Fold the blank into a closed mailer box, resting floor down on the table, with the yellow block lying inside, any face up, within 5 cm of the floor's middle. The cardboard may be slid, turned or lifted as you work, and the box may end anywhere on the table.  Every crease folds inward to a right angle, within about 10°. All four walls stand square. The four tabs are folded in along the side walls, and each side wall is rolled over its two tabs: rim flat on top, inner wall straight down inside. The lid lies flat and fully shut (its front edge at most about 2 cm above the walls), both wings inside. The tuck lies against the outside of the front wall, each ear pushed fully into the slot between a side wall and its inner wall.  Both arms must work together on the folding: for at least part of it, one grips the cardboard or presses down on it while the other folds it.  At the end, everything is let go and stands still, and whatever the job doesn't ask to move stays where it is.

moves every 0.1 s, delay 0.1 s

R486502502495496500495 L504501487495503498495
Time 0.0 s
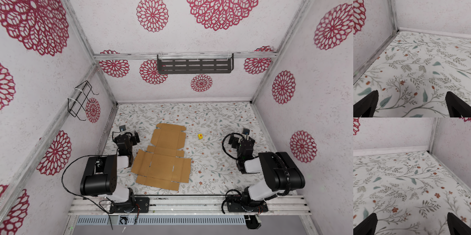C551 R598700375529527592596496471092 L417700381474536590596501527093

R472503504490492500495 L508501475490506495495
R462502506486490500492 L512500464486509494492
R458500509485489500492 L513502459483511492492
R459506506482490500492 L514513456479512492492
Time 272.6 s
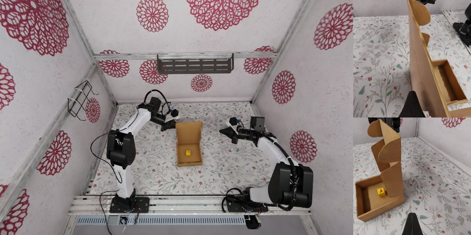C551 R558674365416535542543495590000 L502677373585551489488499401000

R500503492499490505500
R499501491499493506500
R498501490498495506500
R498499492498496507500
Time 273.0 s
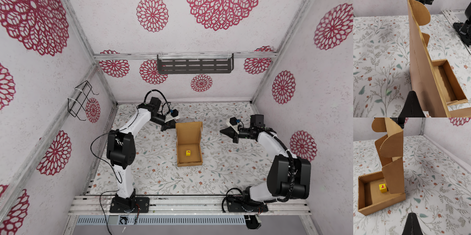C551 R559676365415537537537494593000 L502677373585551489488499401000

R498499493498496507500
R498498494498497507500
R499498495498497507500
R499498495498497506500
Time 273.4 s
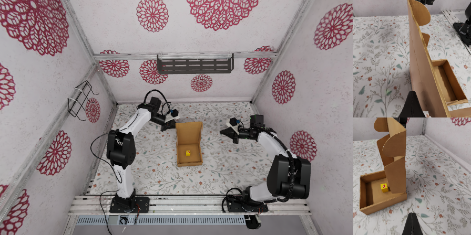C551 R559676365414537536537494593000 L502677373585551489488499401000

R499498495498497506500
R499498496498497507500
R499499496498498507500
R499499496498498507500
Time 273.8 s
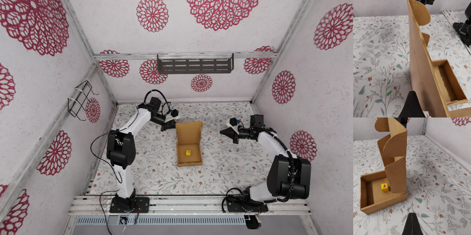C551 R558676364414537536536494593000 L502677373585551489488499401000

R499499496498498507500
R499499496499498507500
R499499496499498507500
R499499496498498507500
R499499495498498507500
R499500495498498507500
R496506497497494505500 L504501488500497500500
R494512498496490502500 L508501476500493500500
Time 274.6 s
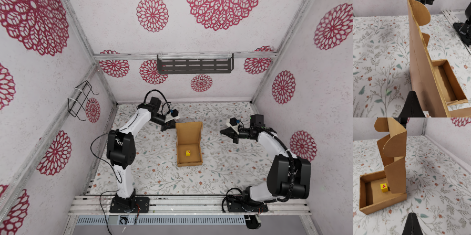C551 R559676365414537536536494593000 L502677373585551489489498401000

R492517499495487500500 L508499469501494500500
R491519498496486499500 L509488474505496499500
R488520494496485498500 L507487482507497498500
R489522493495485497500 L505497481505498498500
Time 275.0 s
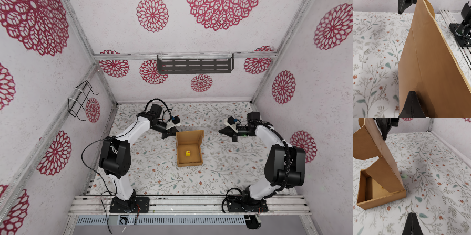C551 R558680368413541527527494596000 L503679362585552491492495400000

R490522494495485497500 L504504479503498499500
R490523494494485497500 L505505479504499499500
R490523493494486497500 L505504480505499499500
R490523492493486496500 L505505481505499499500
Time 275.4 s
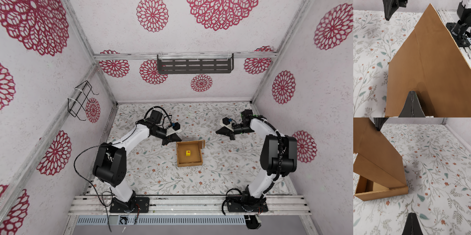C551 R555686370413547514513493599000 L504682353585552491493494400000

R491523492493486496500 L504507482505499499500
R491523493492486496500 L504509484505498499500
R494517491492490499500 L504511486505498499500
R496512488492494501500 L504511487505498498500
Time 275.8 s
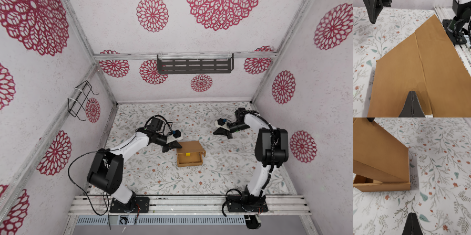C551 R552692371416554502499494600000 L504687345585552491493494400000

R498506487493497503500 L505512489505499498500
R498503489494499503500 L505513490505499498500
R498503491494499504500 L505514492506499498500
R498503491493500504500 L505515493506499498500
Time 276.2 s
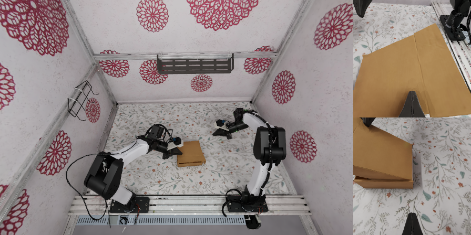C551 R552693370417556499495494600000 L504694339585552490493493400000

R497502491493500504500 L504507499506498498500
R497502491493500504500 L504506502507498498500
R497502491493500504500 L504506503507498498500
R497502491493500505500 L504508500506499498500
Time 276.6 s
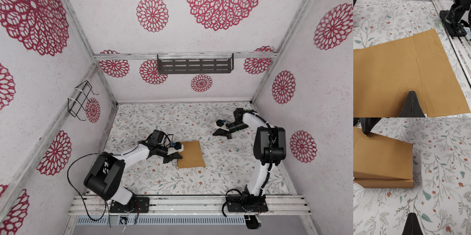C551 R552693370417556499495494600000 L504700336585552491493494400000

R497502491493500505500 L504504502505499498500
R497502491493500505500 L504503504505499498500
R497502491493500505500 L504504504504499498500
R497502491493500505500 L503507502503499499500
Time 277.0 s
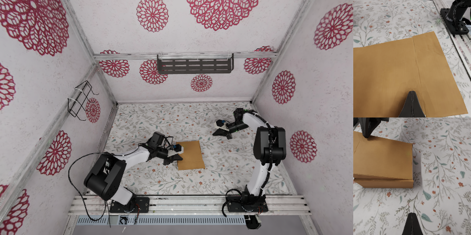C551 R552693370417556499495494600000 L505702335585552493494496400000

R497502492494500504500 L503509502
R497502494495500504500 L503510502
R498501496496500503500 L502511502
R498500497497500503500 L502508502
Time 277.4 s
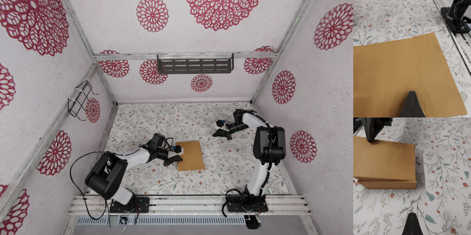C551 R552694369417555497495498600000 L505704335586551493494497400000

R498500498498500503500 L502505502
R499500499499501503500 L503502503
R499499499499501503500 L502502503
L502502503
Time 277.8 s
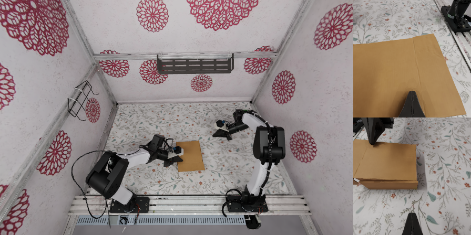C551 R552694368417555496494499600000 L505705334586551493494497400000

R498500498 L502502503
R498500499 L502502503
R498500499 L502502503
R498500499 L502502503
R498500499 L501502502
hold
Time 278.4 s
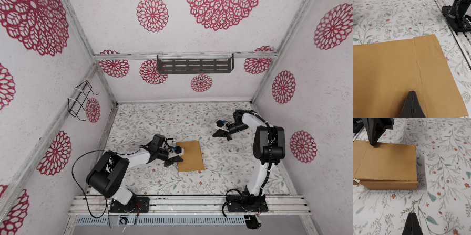C551 R552694368416555496494499600000 L505705335586551494494498400000

hold
hold
hold
hold
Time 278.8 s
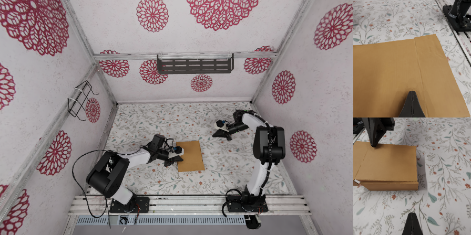C551 R552694368416554496495499600000 L505706335586551495494499400000

hold
hold
hold
hold
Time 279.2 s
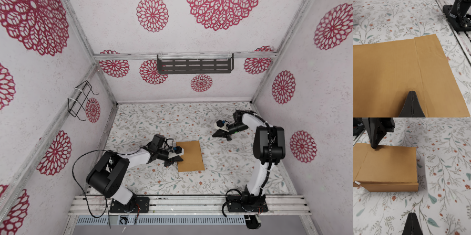C551 R551694368415553496495499600000 L505706335586551495495499400000

hold
R491510507499498498500 L501495500
R482519514497497496500 L502490499
R475525520497496494500 L503485499
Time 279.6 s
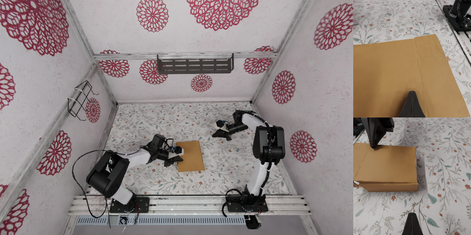C551 R551695369415553495494500600000 L505706335586551495495499400000

R472526524498496493500 L505485497502499504500
R474526526500496492500 L507484497504497506500
R476525528500497491500 L508485497506495508500
R472525519499496491500 L507488498506493510500
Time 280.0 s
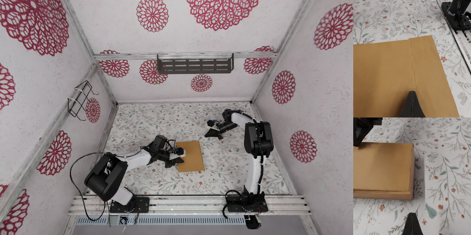C551 R541703374417555487489506599000 L507705332583555494494498400000

R468523509498494491500 L505490499506492512500
R467520502497494492500 L505491501506491512500
R465520501497494492500 L505490502506491512500
R468519501497495493500 L504490502506491511500
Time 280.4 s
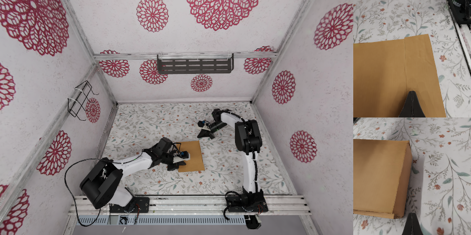C551 R529711376421558479482510598000 L509705329576565500498502400000

R472518502498495493500 L503490503506491510500
R479514502499496494500 L502489504505492507500
R490509503500498495500 L504488503506491509500
R498504503500500495500 L506487500507490512500
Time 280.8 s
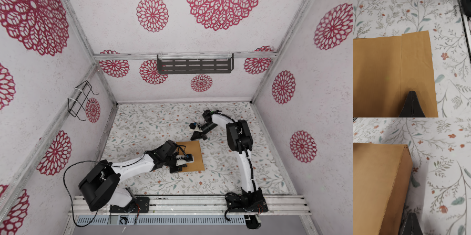C551 R519716375425560472476515596000 L510706327568573506503506400000

R502502504501500496500 L508486498508490513500
R502501504501500496500 L505487499508489512500
R502501504501500496500 L501490503507488511500
R502502503501500496500 L498491505505490508500
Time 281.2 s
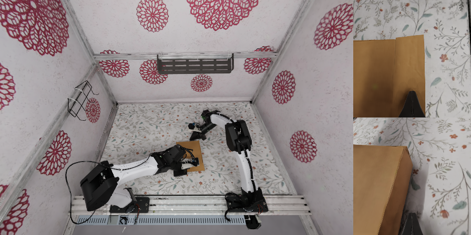C551 R518716375425560472476515596000 L513705323557581514507512401000

R503503503501500496500 L500491506505491508500
R503503503501500496500 L501492504505492508500
R503503503501500496500 L504492501505493509500
R503502503501499497500 L503493500504493508500
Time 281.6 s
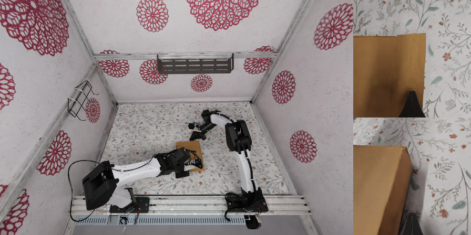C551 R518716375425560472477515596000 L514705323549585521512517402000

R503502503501499497500 L501493503503494506500
R503502502501499497500 L499493506503495503500
R502502502501499497500 L498493507502496502500
R503502502501499497500 L500492506502497500500
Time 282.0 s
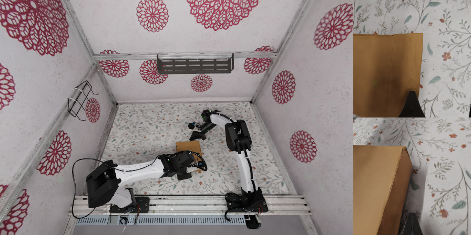C551 R518716376425560472477516596000 L514705321543587523514519403000

R502502502501499497500 L501491505
R503502502502499497500 L502491505
R502502502502499497500 L502491505
R502502502502499497500 L502491505
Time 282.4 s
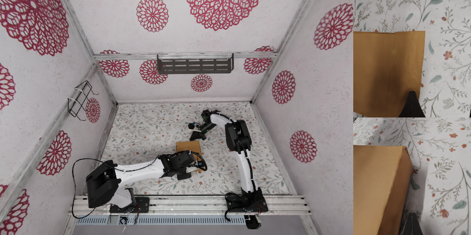C551 R519716375425560472477516596000 L513705322542587524515520403000

R502502502502499497500 L502491505
R503502503502500497500 L502491505
R503502503502500497500 L503491504
R502501503502500497500 L502493503
R502501502502499498500 L501496501
R502501502 L500498501
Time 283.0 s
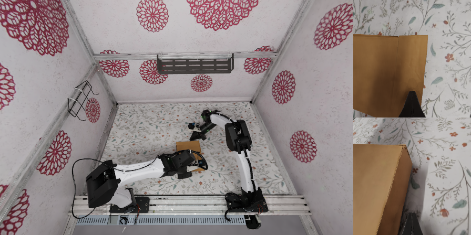C551 R519716375426561472477516596000 L514704323543587525516521403000

R502501502 L500498501
R501501502 L500498501
R501501502 L500497501
R501501502 L500498500
R502501502 L500498500
R502501502 L500497500
R502501502 L500497501
R501501502 L500497501
R501501502 L501497501
R495504499 L504506501
R489508497 L506515501
R485511494 L508522502
R481513492 L507527501
R486508494 L503525500
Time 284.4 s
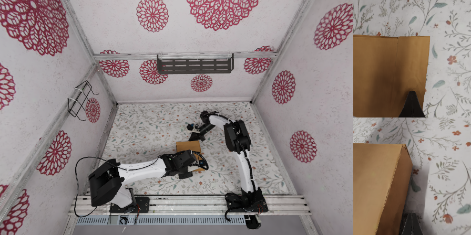C551 R516719374426561471476517596000 L515707323542587526516521403000

R492503498503500499500 L502521500
R498500500503501499500 L502517502
R500500498503501498500 L501517503
R501500498503500497500 L500518504
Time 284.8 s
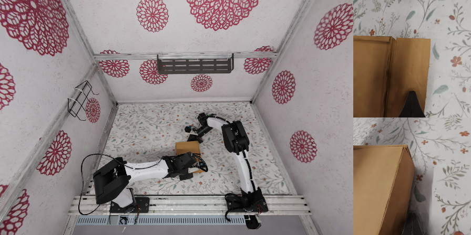C551 R513721372425560471476517596000 L516712324543587526516521404000

R501500499503500497500 L498519504
R501500499503500497500 L498517505
R501500499503500497500 L497517507
R501500499503500497500 L496515509
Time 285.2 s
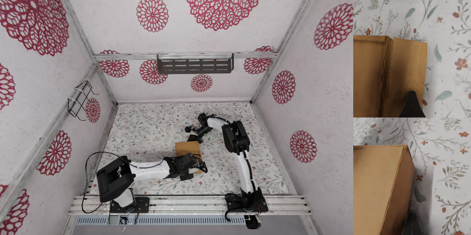C551 R513721372425560472477516596000 L517716325543586526516521404000

R501500499502499496500 L496514510
R501500499502499496500 L496512507
R501500499502499496500 L496511507
R501500499502499496500 L496510507
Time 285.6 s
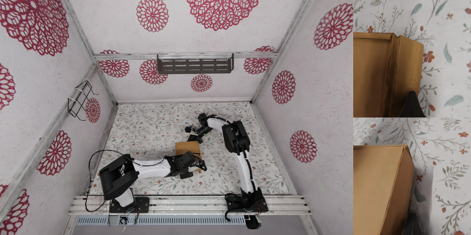C551 R513721372425560472477516596000 L517718327543586527517521404000

R501500499502499496500 L496510507
R501500499502499496500 L496509507
R501500499502499496500 L497508506
R501500499502499497500 L497506507
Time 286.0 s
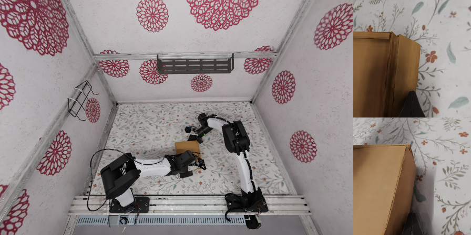C551 R513721372425560472477516596000 L517719328543587525516520403000

L497506508
L497505508
L497504507
L498503506
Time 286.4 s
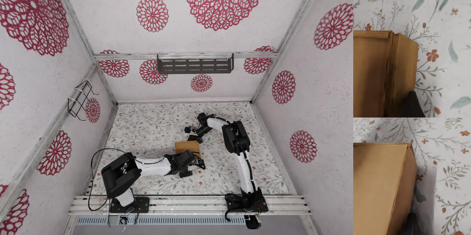C551 R513721372427562472476515596000 L516720329543587524516519403000

L499503506
L499503505
L499503505
L499503505
L499503505
L499503505
L499502505
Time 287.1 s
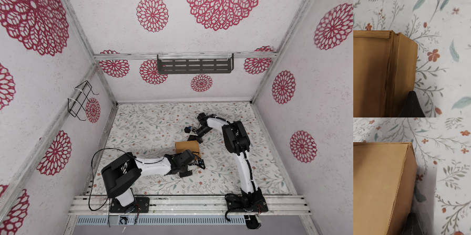C551 R513721372427562472476515596000 L516720329543587525515520403000

L498502503
L499501501
hold
hold
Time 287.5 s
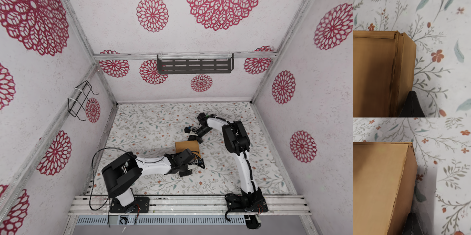C551 R513721372427563472476515596000 L516720331543587525516520403000

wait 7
L498495500
L497489500
L497488500
R500500499 L497484501
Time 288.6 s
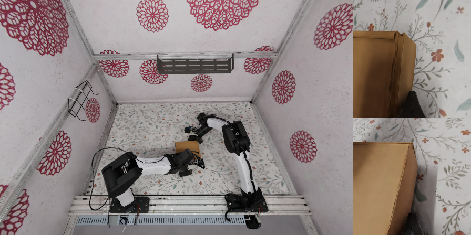C551 R513721372427563472476515596000 L516720330543587525515521403000

L498481502
L499478503
L502477504
L503479504
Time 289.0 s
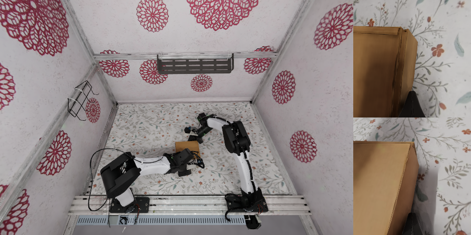C551 R514721371427563472476515596000 L514719330541588525515520403000

L503481505
L504482507
L504482508501499497500
L505481509501499497500
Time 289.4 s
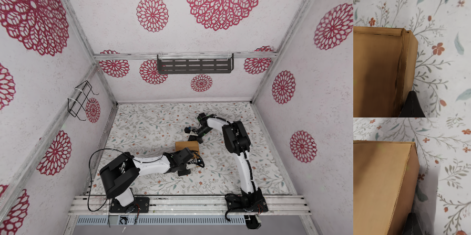C551 R514721371427563472476515596000 L514719331540588524515520403000

L506481510502499497500
L506481510502499496500
L506482509503499496500
L506483509503499496500
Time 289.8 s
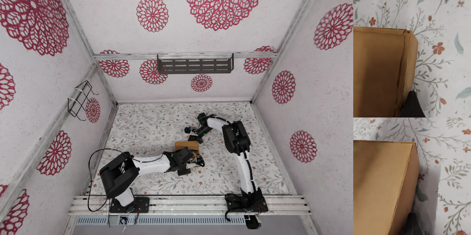C551 R514721371427563472476515596000 L514718331540589523514518403000

L506483509503499496500
L506483509503499496500
L506483509503499496500
L506483509503499496500
L506483509503499496500
L506483508503499496500
L506486506503500497500
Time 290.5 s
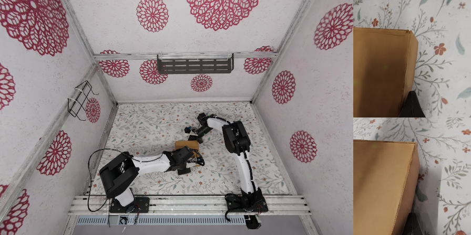C551 R514721371427563472477515596000 L514717332540588523515519403000

L505490505502500497500
L503494504
L503494504
L503494504
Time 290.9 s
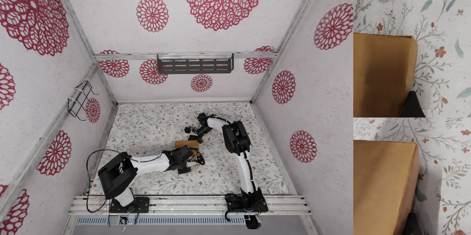C551 R514721372427563473477515596000 L514715332542588524515519403000

L503494504
L503494504
L503494504
L503494504
L503495503
L503495503
L503497503
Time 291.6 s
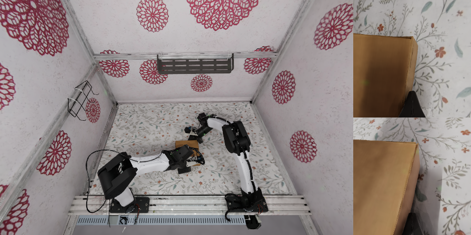C551 R514721372427563473477515596000 L514715332542588524515519403000

L503497503
L503497503
L503498503
L503498503
L503498503
L503498503
L503498503
L503498503
L503498503
L503498503
L502501502
L502504502
L501508502
L500511502
L500515501
L498518500
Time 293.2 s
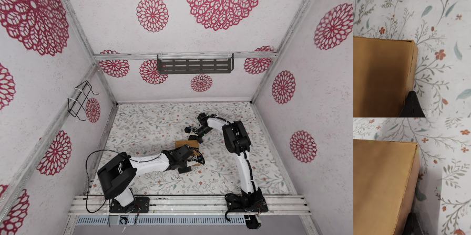C551 R514721372427563473477515596000 L515714332544587524515519403000

L497521499
R499500498 L497522498
R499500498 L497522498
L496522498
